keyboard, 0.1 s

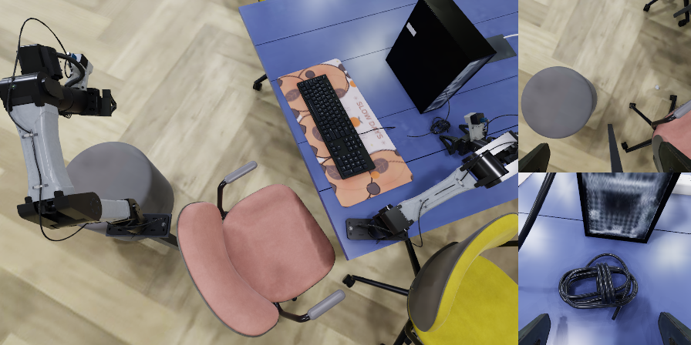R 715 947 528, -38 50 78, 89 -4 46, 90. L -448 674 463, 1 88 47, 100 0 -3, 92. Camera 978, 0 93 36, 100 0 0

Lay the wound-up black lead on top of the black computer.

R> a3 f1 w3
